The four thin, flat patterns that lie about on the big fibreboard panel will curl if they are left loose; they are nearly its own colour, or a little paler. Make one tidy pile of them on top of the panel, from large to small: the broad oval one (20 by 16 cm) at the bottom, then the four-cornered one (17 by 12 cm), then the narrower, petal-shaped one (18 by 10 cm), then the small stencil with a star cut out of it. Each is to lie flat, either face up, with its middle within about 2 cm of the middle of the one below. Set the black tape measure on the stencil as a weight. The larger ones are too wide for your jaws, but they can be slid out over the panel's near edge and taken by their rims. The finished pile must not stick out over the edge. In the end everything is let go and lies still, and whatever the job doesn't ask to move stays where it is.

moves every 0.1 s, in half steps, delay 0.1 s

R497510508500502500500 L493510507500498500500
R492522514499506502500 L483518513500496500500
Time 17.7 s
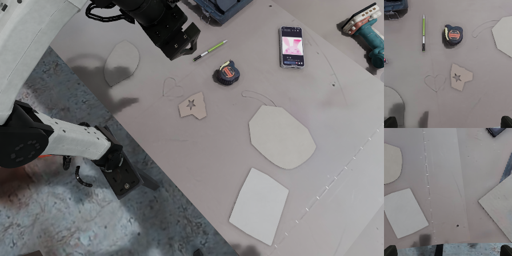C572 R570598221539588528559500420094 L493599332538589527557500418094

R483554534499514502500 L459546532499490502500
R474574550499522502500 L440560545500486500500
R466596564501532498495 L422578560502484497495
R473602572502542494495 L419584567505484494495
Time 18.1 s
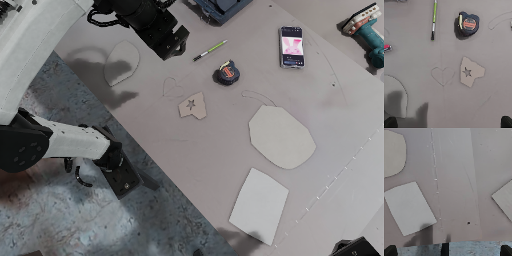C572 R563613229532592525559501419093 L482611339529592527567501425092

R477610577503550492494 L421590576505486494495
R483610582504556491500 L424590581506488492500
R484624590504560491495 L426590585509490491500
R482644600504562495500 L426598589507488493500
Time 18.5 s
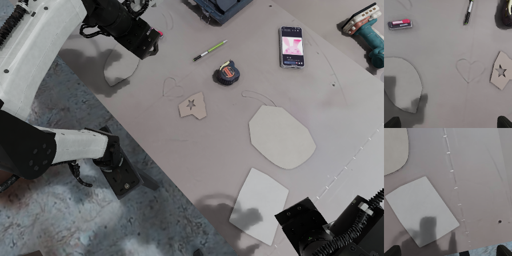C572 R554634243532593516546499411086 L464628350523593529578500437087

R486638588505558494500 L418614596505486494495
R491620575507554490500 L409624605505484496495
R505574548509542487500 L420616597506486495495
R511544530509530487500 L435602586511490495500
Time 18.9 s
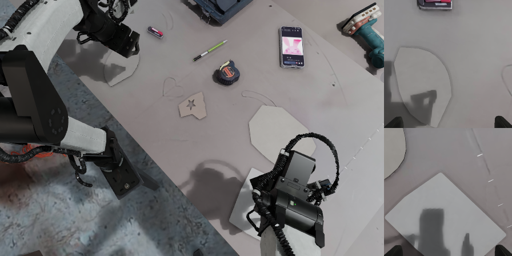C572 R549657257532594507525499403084 L446652365517594528587499450081

R515518511507520487500 L465566561512498494500
R513508499503514490500 L485540541512502494500
R510506493497508493500 L502518524509504494500
R507508487495506494500 L507508510505506494500
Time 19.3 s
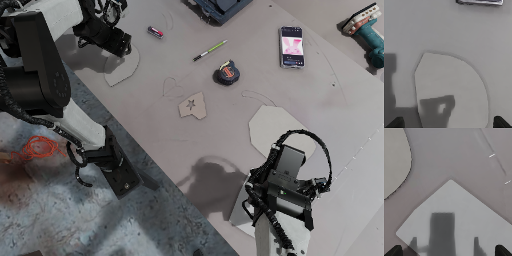C572 R550658259535593510520503402084 L442658371516593533588502452081

R505508486492506494500 L508508503500504493500
R505508486492506494500 L510510497499504492500
R504508488494504495500 L508510496497504493500
R501504488495502496500 L509508494497504493500
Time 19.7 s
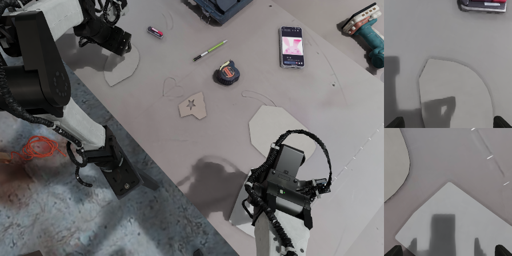C572 R550658258537593508518501402084 L442658372516592535588503452081

R501502491 L507508493497504493500
L505506494496502495500
L502504497
hold
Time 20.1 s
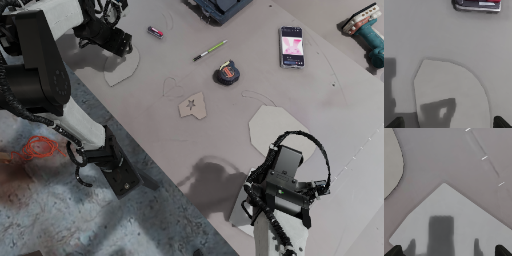C572 R551659257538592507518500402084 L442659371519592533587500451081

hold
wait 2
R506506502 L503504510
R515512503 L507510517
R537532510 L516526543
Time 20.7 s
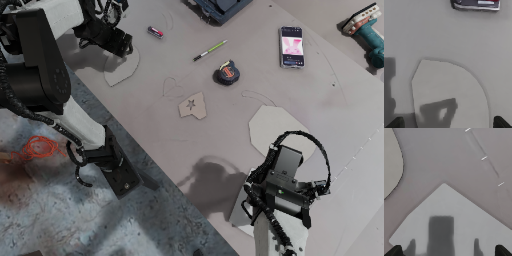C572 R551660257538592506518500402084 L443662371520593530587498450081

R560550516 L524532572
R563556518 L525530585509500501500
R555550523 L525526582513500502500
R533538526507494500500 L514518559513498502500
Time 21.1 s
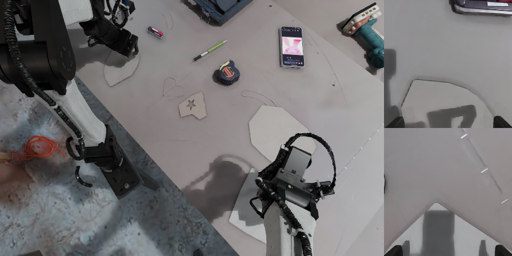C572 R559668257538593502515496401084 L446670378521594528586496449081

R520534524507494500500 L507516545513496502500
R510530517506494502500 L503510534510496503500
R506526512506496502500 L503510527510496503500
R506522509506496502500 L503512520506496502500
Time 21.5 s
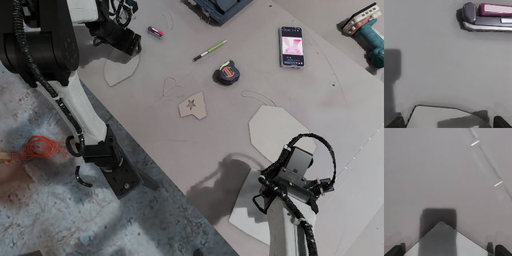C572 R560672259539592504517497402084 L446673382521593531586498449081

R506522509506496502500 L504514515505496504500
R506516509505496504500 L504514508
R504514508505498504500 L504510505
R502514504 L504510501
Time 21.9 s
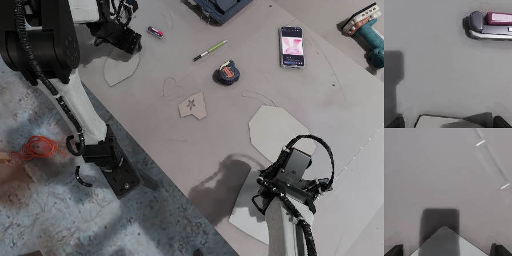C572 R561673260539592505517498402084 L446673383521592533586499449081

R502514504 L504510501
R502514501 L504510498
R502514501501498506500 L502510497
R500512500501498506500 L498508496
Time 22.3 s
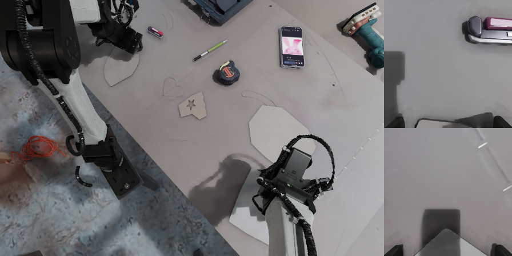C572 R561673260540592507517500402084 L447673384520592535586500450081

R497512498498498506500 L497508493
R495512496 L497508493
R495512496 L497508493
R495512496 L497508493
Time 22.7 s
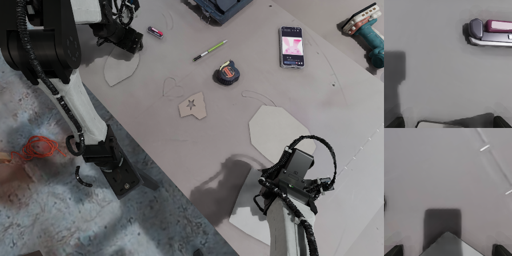C572 R562673261539592507517500402084 L447674384520592535587500450080

R495510496 L497508493
R495510496 L497508493
R491508496 L495506489
R489506495 L495504486
R480506493 L492504477
R470506493 L487504466
R460506491 L484504457496504499500
R451506486498502503500 L479504448493504500500
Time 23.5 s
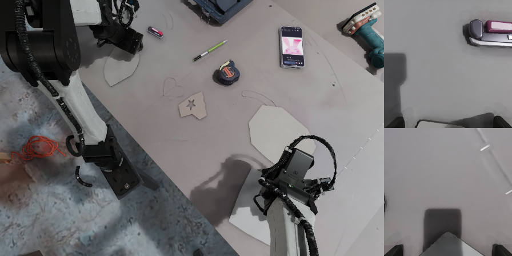C572 R562673261540591507517501401084 L447673384520590538587502451080

R433506484 L470506429490508500500
R416504479497504508500 L467504417489510502500
R406506476497506510500 L464504407489514505500
R404506473496510512500 L461506403488514506500
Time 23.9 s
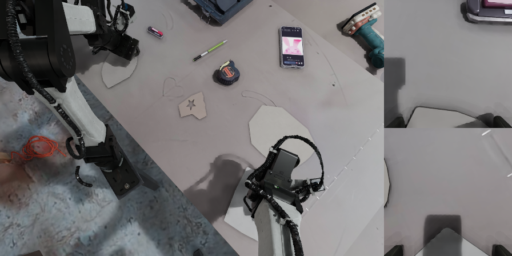C572 R554673261544589508517501401084 L443673376522590539586500449080

R402506469495512514500 L460506402488516506500
R401506466495514514500 L460506402488518506500
R401506463495516516500 L464506407488518506500
R404506463495518516500 L467506412486516505500
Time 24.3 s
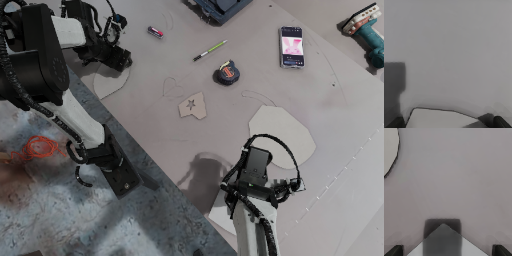C572 R544673261545589508516501401084 L438673368523589539585501447080

R412506461495516516500 L476506421486516505500
R419506461495516516500 L480506429485514504500
R431506462495514516500 L487506439485512504500
R437506464494514515500 L493506448485510504500
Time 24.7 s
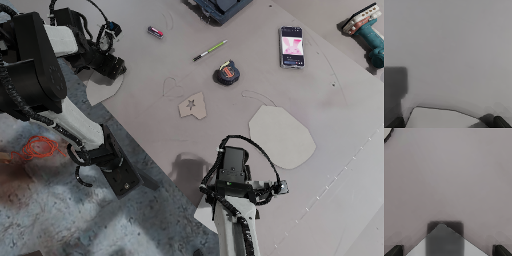C572 R536673260545589507512502401084 L435673363524589538582502443080

R450506466494512515500 L497494456485508504500
R459506468493510517500 L498482459485506504500
R467496471493506517500 L496458458484502501500
R469486471493506517500 L495436462487500498500
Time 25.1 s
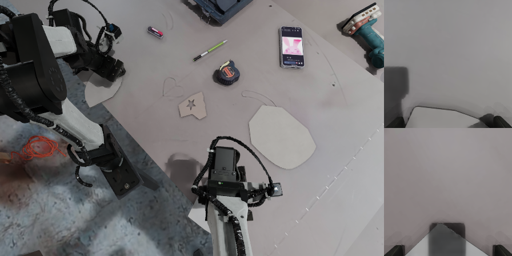C572 R534673259546589506509502400084 L435673359524591534582500442080

R471464472493504517500 L480422453488478479500
R473440473492502514500 L464414447491458461500
R465430467480482503500 L456418438491440444494
R461422472477464488500 L466422434493432431494
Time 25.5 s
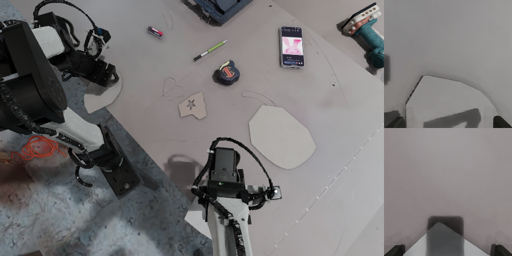C572 R530671256540592501509497400084 L428669348528592528591484461078

R450430466469440475494 L477430436497432426492
R452436458460426464494 L481432437499432426494
R461440455457422457493 L486440438499432426493
R470446449457422454500 L487448436498432424500
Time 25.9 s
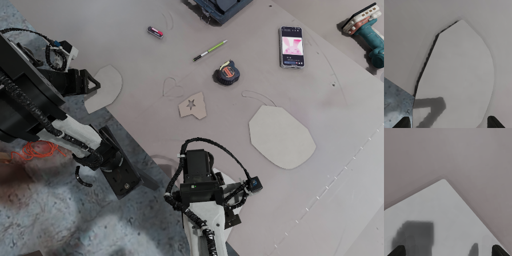C572 R519666253548588502542480412077 L419665335543583537589454501068

R477452446455424453495 L487462436497432422495
R479452448456424451500 L484466437497430422500
R478452452458424452500 L485474452502440435500
R477456454459422451500 L486480465504450446500
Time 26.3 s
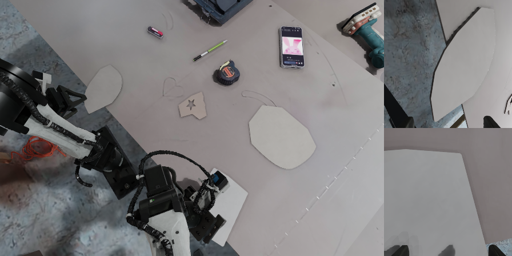C572 R510664246560579507567454441073 L414667322554568549558428538063

R478460455457422450494 L491486489510468465500
R478462455457422450494 L496490502511478478500
R479466458456422448495 L496480512513488489500
R478470459456422448500 L495476514514490495500
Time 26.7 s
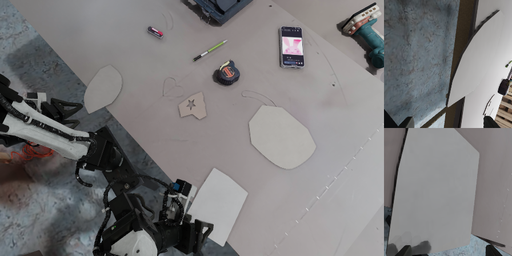C572 R502663240568571520573434482067 L414670318557562554542421545063

R477474464456422448500 L492474514514490498500
R476478465457420450500 L491474516514492498500
R483488473464430454495 L492474514514492498500
R491494479469442458495 L489472515514492498500
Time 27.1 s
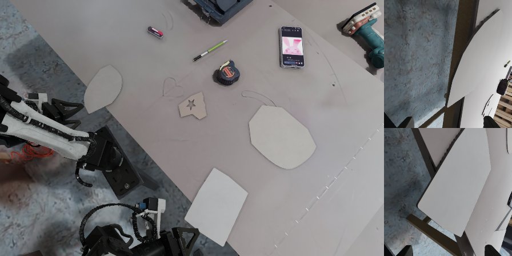C572 R495665234569564534559423525064 L414670318557561555541421545063

R501500491480460466500 L492474511511492498500
R503504502490472476500 L494478508508496499500
R503496510499482487500 L495482506
R499488512503488492500 L495486504
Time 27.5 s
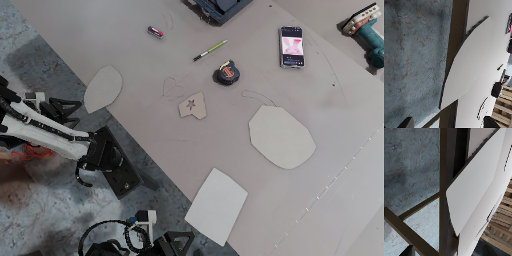C572 R495669231571560537545421542062 L414667320556557560538418542063

R499482512505490494500 L494492501
R500480510506490492500 L497496500
R501478508506492492500
R503478510506492492500
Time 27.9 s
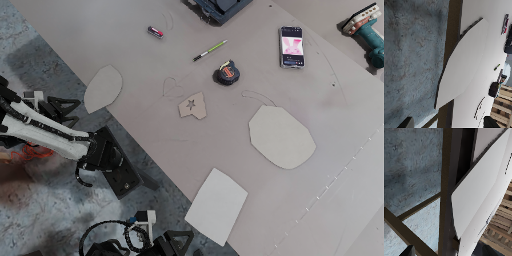C572 R495669232570560538544421542061 L413667320556557560538418542063

R503480507505494494500
R503482502504496495500
R504484501
R503488500
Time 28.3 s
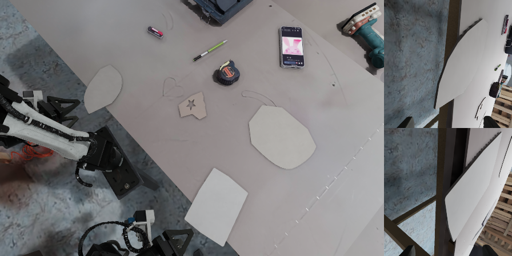C572 R495668233571557541541419542061 L413666320556557560539418542063

R503492500
R500494500
hold
hold
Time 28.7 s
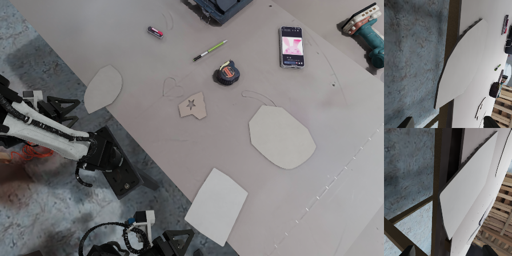C572 R495666233571557542540419542061 L413666320556557560539418542063

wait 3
R505506504
R514510508500500500500
R524518515
R535524520498498499500
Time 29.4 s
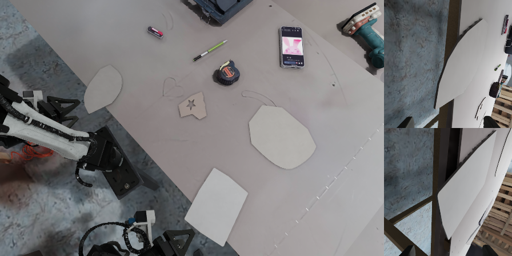C572 R497666233572556541540418542061 L413666320556557560539418542063

R537532527
R533536533500494503500
R530540537502492504500
R528540540504492505500
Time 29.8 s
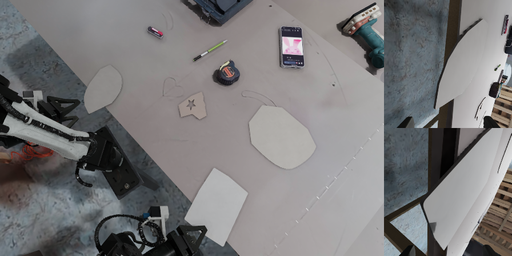C572 R505670235574556538539419543061 L413666320556557560539418542063

R521536540504492505500
R512532538505492506500
R504524535508490506500
R502520528506492505500
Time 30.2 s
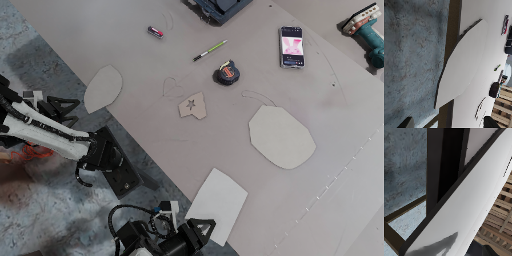C572 R510674238573557538539419544061 L413666320556557560538418542063

R498514523506494505500
R495510521506494505500
R495508514508496503500
R497508510506496502500
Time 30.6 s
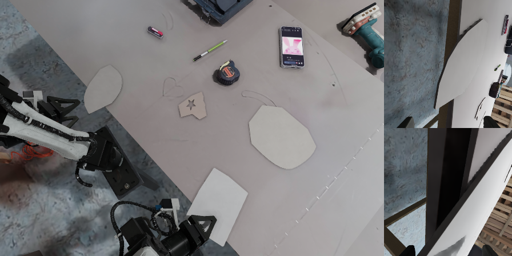C572 R510675240572557540539419545061 L413667320556557560539418542063

R496494509506498502494
R496482509505498504494
R495462511505498504488
R497446508502498501488
